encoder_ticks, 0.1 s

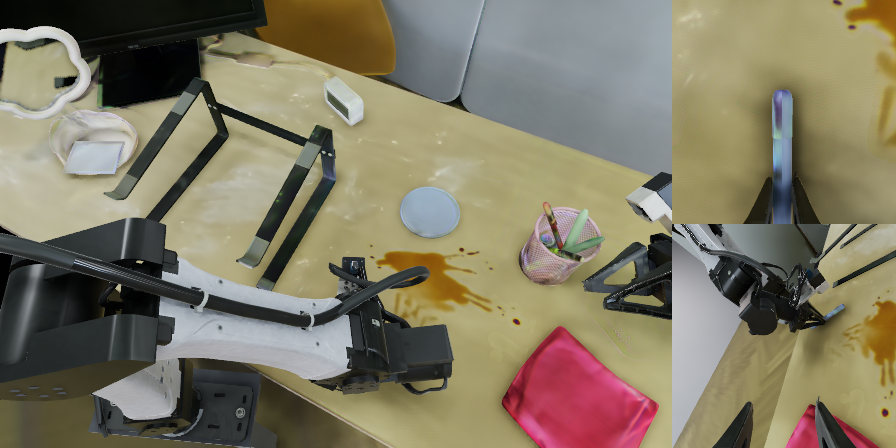R joints 35 71 30 8 -65 17, 141 -113 187, -23 95 -22, 72 1 -70, 42. L joints -79 94 45 -42 -24 -83, 114 174 18, 41 8 -91, 8 -99 -5, 13. Camera -75 148 695, 48 8 -87, 9 -100 -4
2445,2852,2393,2144,1307,2238,42,1148,3117,2565,1568,1774,1103,13

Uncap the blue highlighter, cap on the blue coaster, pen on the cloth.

2445,2852,2393,2144,1307,2238,42,1094,3108,2646,1521,1727,1122,0
